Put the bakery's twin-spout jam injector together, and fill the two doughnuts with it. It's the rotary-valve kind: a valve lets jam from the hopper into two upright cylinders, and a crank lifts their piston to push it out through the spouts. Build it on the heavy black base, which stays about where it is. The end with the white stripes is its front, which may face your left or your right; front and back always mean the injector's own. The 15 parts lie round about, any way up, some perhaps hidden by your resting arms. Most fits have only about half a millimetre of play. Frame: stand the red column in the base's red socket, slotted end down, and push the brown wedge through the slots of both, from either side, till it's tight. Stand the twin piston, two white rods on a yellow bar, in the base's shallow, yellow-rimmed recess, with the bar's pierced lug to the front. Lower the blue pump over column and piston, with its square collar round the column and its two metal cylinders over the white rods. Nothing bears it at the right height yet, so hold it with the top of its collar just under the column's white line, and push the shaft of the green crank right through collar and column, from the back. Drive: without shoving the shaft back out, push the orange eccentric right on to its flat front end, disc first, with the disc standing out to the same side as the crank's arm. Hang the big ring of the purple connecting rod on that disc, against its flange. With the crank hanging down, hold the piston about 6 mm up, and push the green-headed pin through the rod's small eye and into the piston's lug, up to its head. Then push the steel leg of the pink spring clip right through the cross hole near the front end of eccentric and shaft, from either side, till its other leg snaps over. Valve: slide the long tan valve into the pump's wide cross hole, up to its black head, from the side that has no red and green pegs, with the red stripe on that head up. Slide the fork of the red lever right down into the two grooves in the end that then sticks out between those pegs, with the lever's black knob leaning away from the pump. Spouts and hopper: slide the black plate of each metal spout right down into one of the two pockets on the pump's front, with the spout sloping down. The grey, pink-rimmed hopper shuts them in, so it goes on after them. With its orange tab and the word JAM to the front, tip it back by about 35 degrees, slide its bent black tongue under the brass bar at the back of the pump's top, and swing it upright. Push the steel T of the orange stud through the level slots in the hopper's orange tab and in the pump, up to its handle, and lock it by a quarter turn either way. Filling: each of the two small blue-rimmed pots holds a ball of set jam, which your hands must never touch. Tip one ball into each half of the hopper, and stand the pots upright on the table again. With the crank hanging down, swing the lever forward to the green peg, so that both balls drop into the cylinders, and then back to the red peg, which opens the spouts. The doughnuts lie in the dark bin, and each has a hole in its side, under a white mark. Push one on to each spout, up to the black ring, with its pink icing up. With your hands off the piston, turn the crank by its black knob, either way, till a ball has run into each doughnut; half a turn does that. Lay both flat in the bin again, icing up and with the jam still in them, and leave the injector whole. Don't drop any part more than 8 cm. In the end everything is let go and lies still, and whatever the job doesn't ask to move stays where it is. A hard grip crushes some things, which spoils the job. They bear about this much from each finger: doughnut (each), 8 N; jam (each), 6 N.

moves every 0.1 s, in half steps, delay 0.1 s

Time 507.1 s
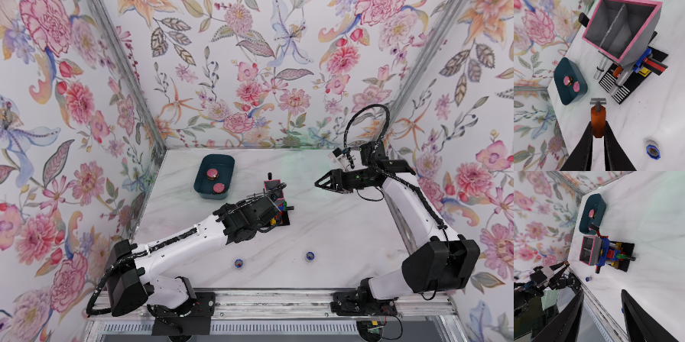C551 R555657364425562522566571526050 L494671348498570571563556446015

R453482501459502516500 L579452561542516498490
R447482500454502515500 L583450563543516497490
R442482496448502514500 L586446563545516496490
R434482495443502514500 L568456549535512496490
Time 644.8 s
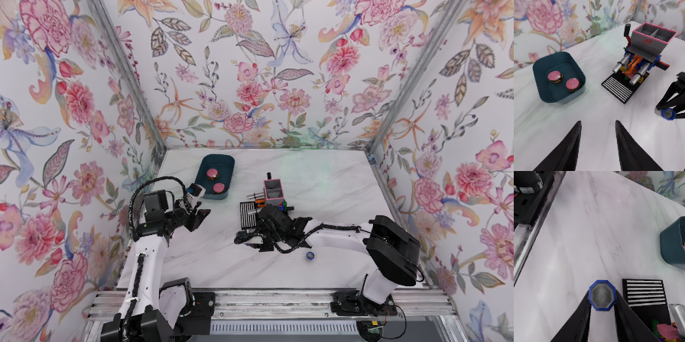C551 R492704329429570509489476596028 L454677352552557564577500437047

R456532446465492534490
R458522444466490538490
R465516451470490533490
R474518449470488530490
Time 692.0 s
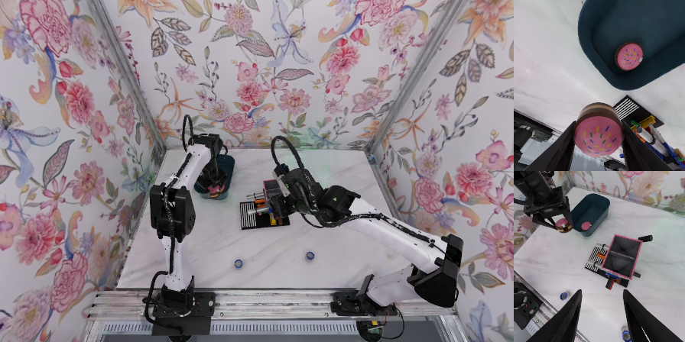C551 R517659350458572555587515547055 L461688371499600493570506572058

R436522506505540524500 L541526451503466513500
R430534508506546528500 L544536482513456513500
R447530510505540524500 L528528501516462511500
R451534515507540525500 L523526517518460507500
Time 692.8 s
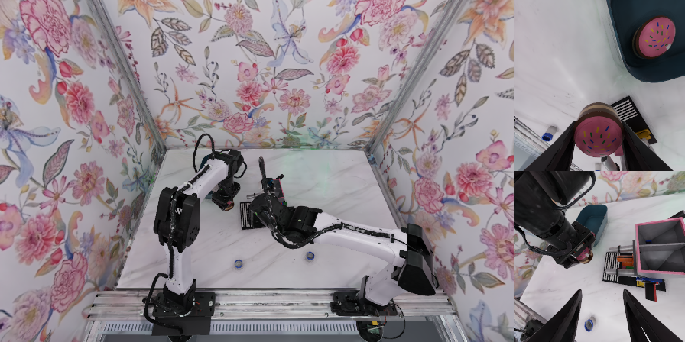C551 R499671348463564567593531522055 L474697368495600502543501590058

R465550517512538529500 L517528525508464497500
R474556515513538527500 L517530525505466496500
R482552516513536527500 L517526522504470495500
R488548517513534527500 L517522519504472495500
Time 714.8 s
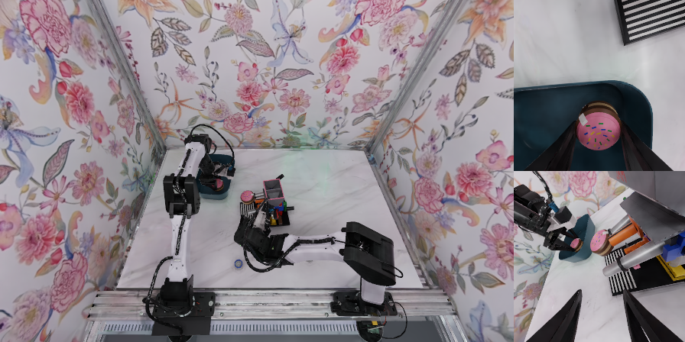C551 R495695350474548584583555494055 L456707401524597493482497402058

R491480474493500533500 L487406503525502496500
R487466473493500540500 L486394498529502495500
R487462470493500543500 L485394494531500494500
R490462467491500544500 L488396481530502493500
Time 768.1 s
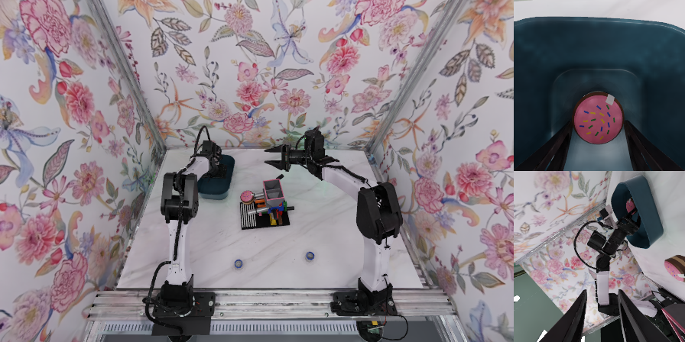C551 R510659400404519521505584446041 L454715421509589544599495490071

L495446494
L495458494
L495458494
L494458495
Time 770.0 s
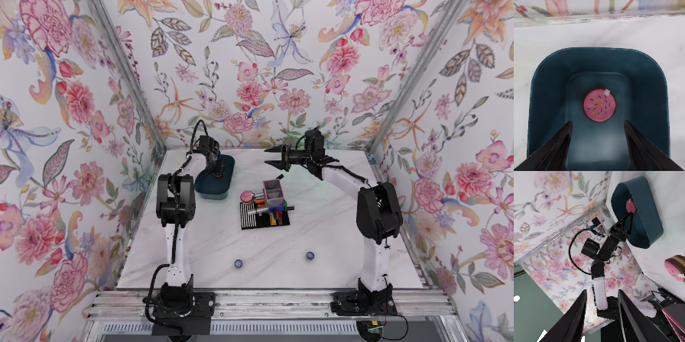C551 R510659400404519521505584446041 L453707420509588546599495489074

L511406464504546502500
L511372459508552501500
L514358456513556500500
L521364449513558500500
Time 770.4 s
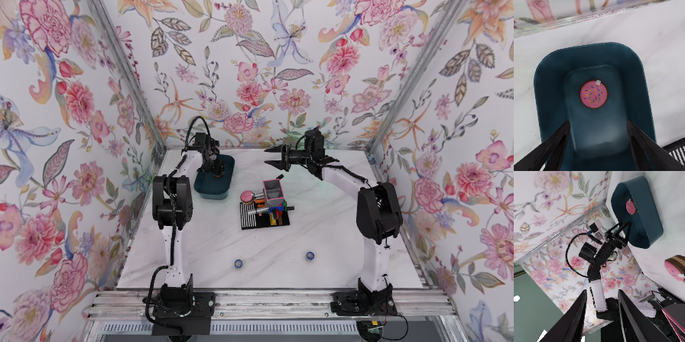C551 R510659400404519521505584446041 L453696415518588544595496468077

L528388438507560500500
L532410430503560498500
L534424426502560496500
L537428424501560494500
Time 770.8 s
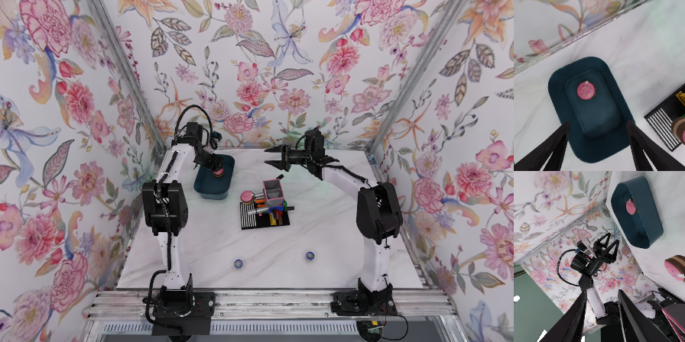C551 R510659400404519521505584446041 L456683408530587540582498443077

L542432423501560492500
L547436426503562490500
L551452426500560487500
L554462426502560486500
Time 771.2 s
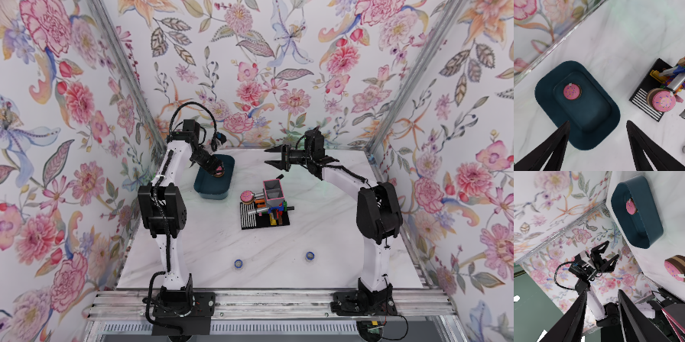C551 R510659400404519521505584446041 L461676400542586530563495423077

L559478430501560484500
L562486433502560483500
L567500436504560482500
L572516440504560482500
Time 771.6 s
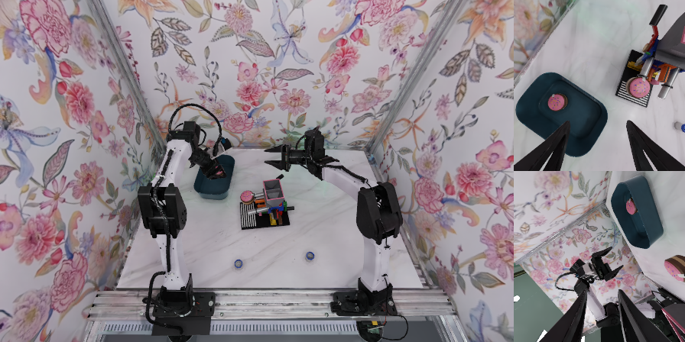C551 R510659400404519521505584446041 L467675393553583518540494409077

L574536439504560482500
L569548439504558482500
L552536456503542485500
L545532463507538487500
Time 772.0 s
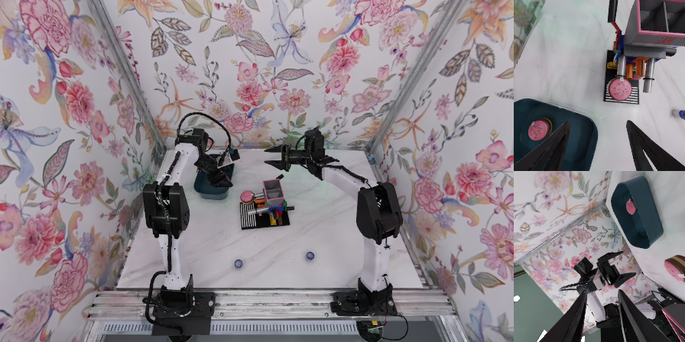C551 R510659400404519521505584446041 L476682386561579504514494401077

L541530471509534486500
L540536467507534487500
L537528472506528488500
L532522476506522488500
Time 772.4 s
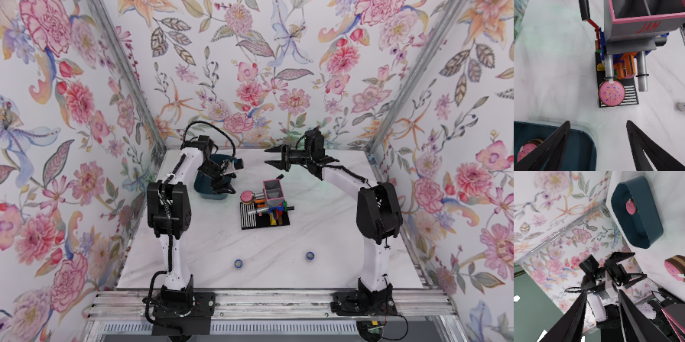C551 R510659400404519521505584446041 L480686383563577499499499400077

L527520477504518489500
L526518475503516490500
L525512476503516490500
L525508476503514490500
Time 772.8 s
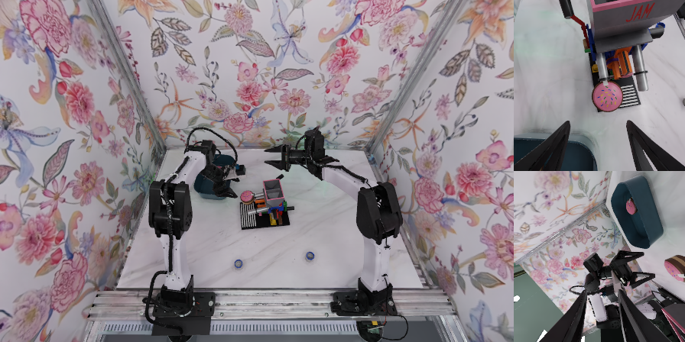C551 R510659400404519521505584446041 L482690381565576497492503400077

L522506476503514490500
L523508475501514492500
L521500479501512492500
L520496480500508493500
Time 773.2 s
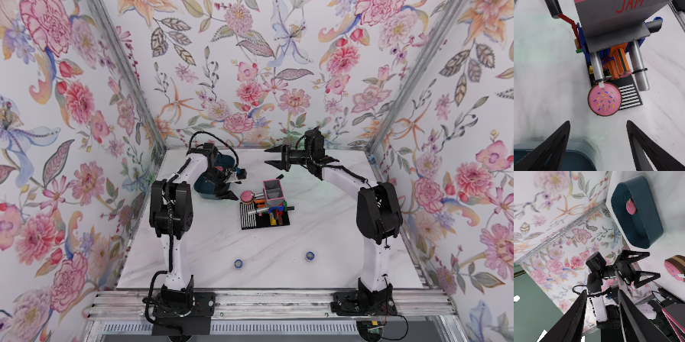C551 R510659400404519521505584446041 L483693380565576496487506401077

L515494481497504492500
L514494482495504494500
L514492482495504494500
L514490482495502494500
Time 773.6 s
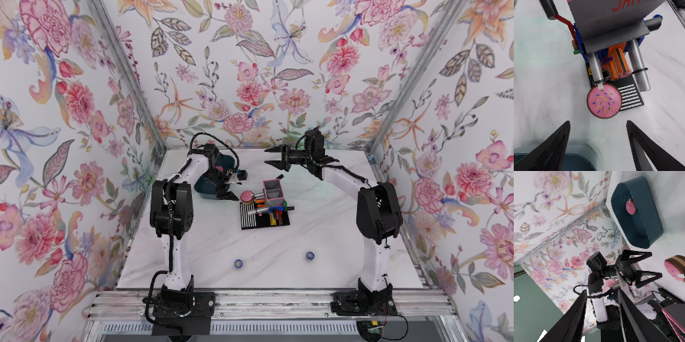C551 R510659400404519521505584446041 L484693380566575496485507401077

L512492483495502494500
L506492485496502495500
L503490490
L501490494
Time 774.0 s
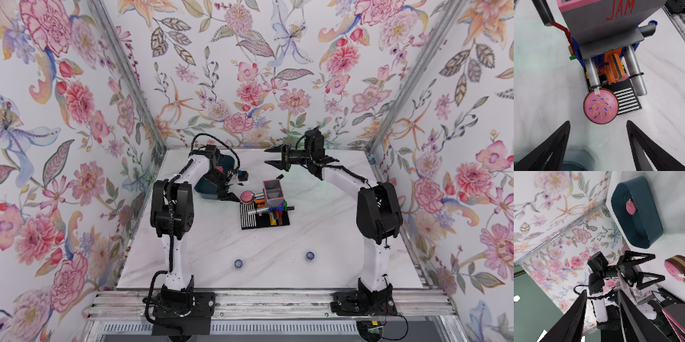C551 R510659400404519521505584446041 L485693379568573494484506401077

L499494496
hold
hold
hold
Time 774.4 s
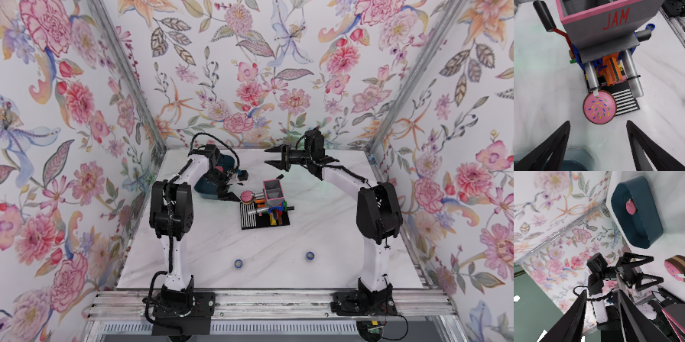C551 R510659400404519521505584446041 L485692378568573494484506401077

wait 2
L504510499
L512518499
L519524498
L524522505500500500500
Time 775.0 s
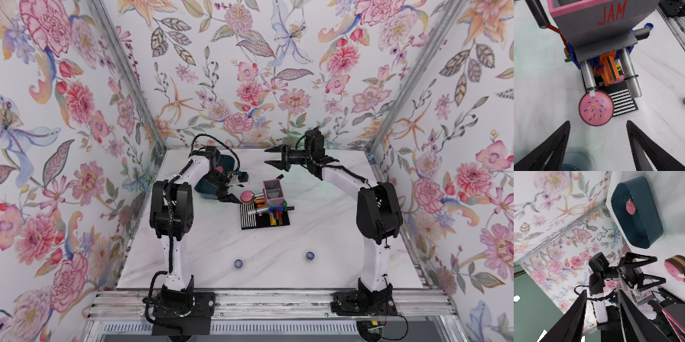C551 R510659400404519521505584446041 L486694376568573492483504402077

L517516509
L515514513
L513518513
L514524509
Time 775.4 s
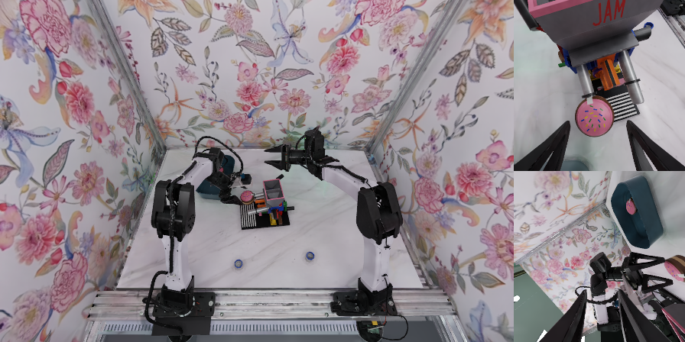C551 R510659400404519521505584446041 L489695376568573492482505402077

L513522507
L514522509
L514522512
L513524510
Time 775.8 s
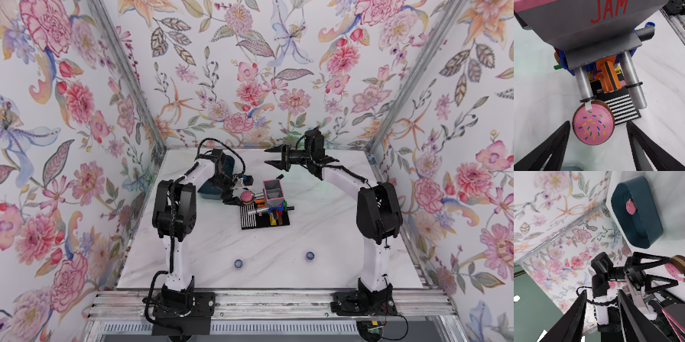C551 R510659400404519521505584446041 L491696376568573491482505402077

L508522511
L506520511
L503516510
L503516510
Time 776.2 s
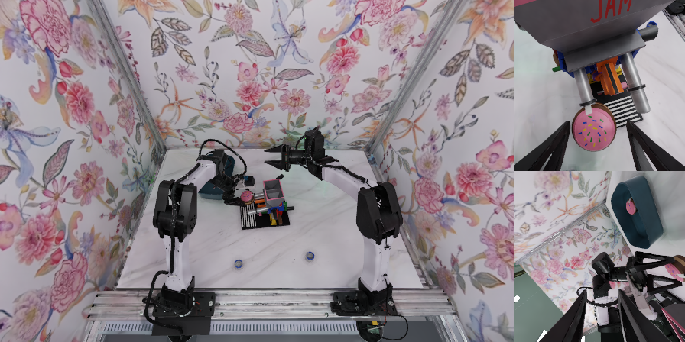C551 R510659400404519521505584446041 L492697376568573492482505402077

L502516509
L502516509
L503516508
L502516506
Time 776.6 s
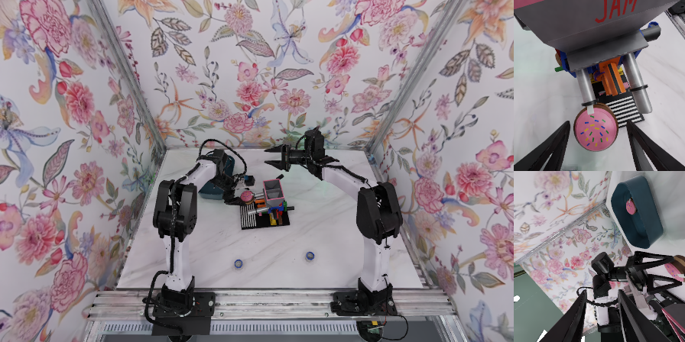C551 R510659400404519521505584446041 L492697377568573493483506402077

L501514504
L500508503
hold
hold
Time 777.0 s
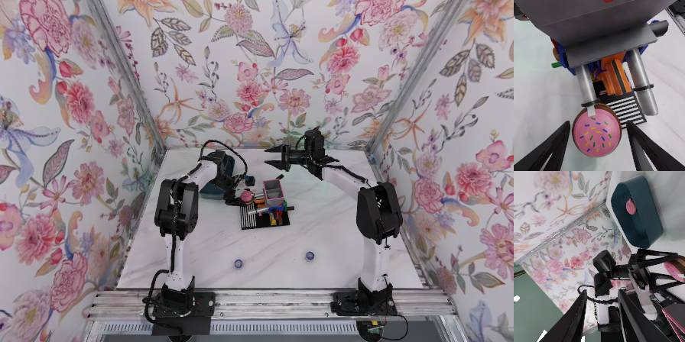C551 R510659400404519521505584446041 L492699377568573492484504401077

hold
hold
L500500503
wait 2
L500500503503500500495
L500500503503500500495
L500500503503500500495
L498500501501500502495
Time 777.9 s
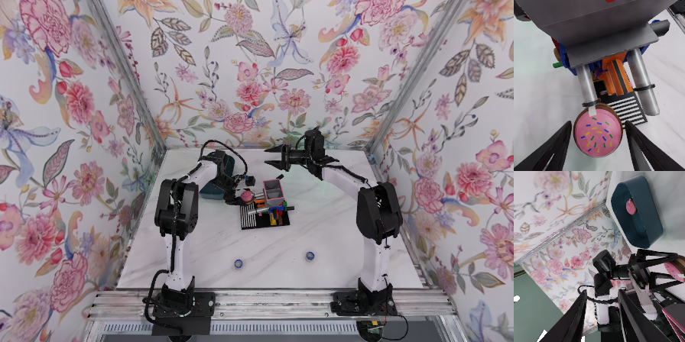C551 R510659400404519521505584446041 L492699377568573492484505401073

L500500500501500502495
L499500498500500500495
L500498500500500500495
L499498498500500500495
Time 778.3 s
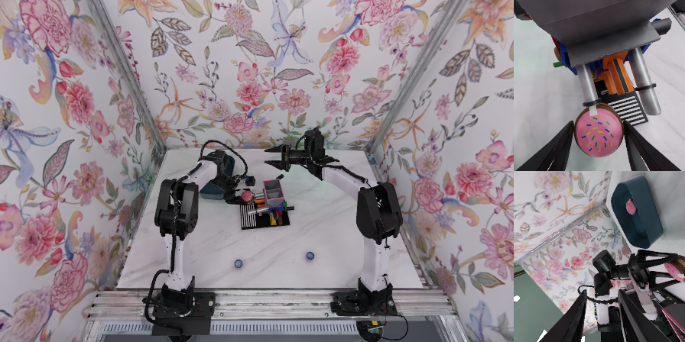C551 R510659400404519521505584446041 L492699377568573493484505401065

L499498498500500500495
L499498498500500500495
L499498498500500500495
L500498500
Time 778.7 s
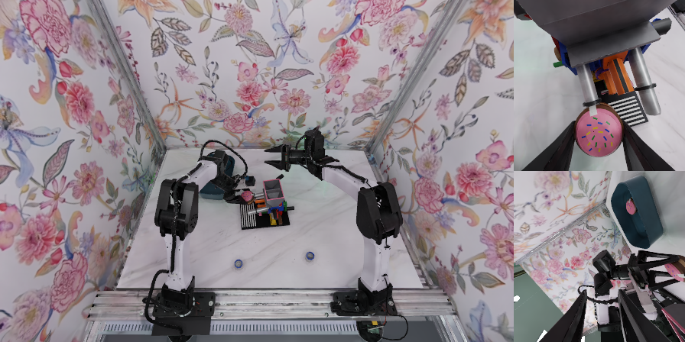C551 R510659400404519521505584446041 L492699377568573493484505401059

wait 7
L490502500
L480504500
L469506499
L462510496
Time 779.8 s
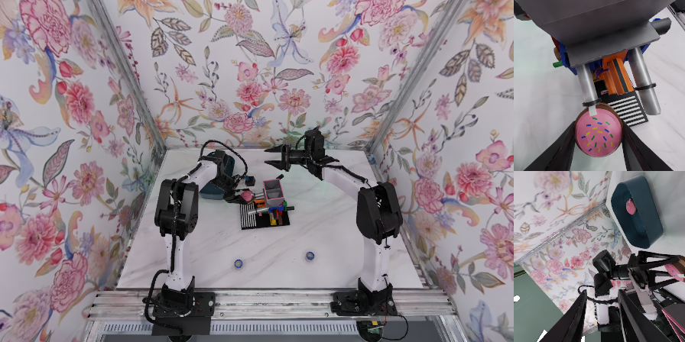C551 R510659400404519521505584446041 L491699377568573493484505402058

L458512494
L461512492
L468510494
L476506495
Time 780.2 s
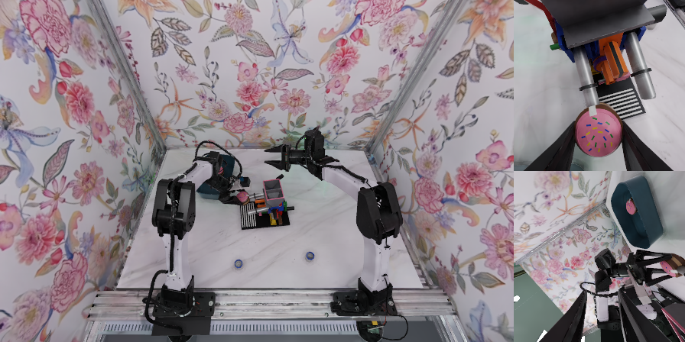C551 R510659400404519521505584446041 L486701377568573492484505401058

L479506496
L478506494
L475508494
L472508493
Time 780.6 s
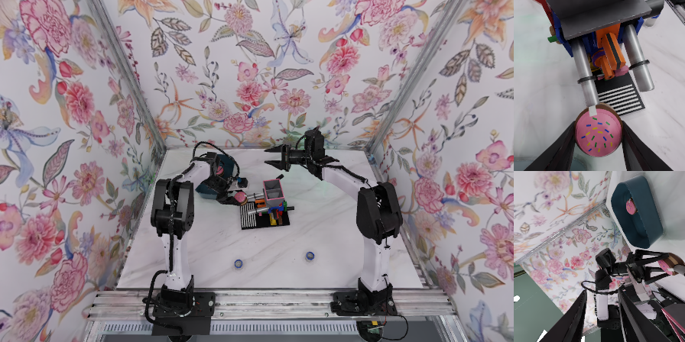C551 R510659400404519521505584446041 L484701377568573493484506401058

L480506493
L487504490
L493504488
L496504488
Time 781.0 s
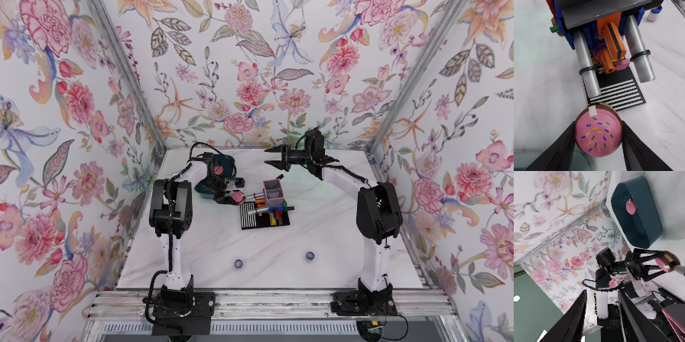C551 R510659400404519521505584446041 L482702378568573494484507402058

L496504488
L496502488
L496502491
L495500494
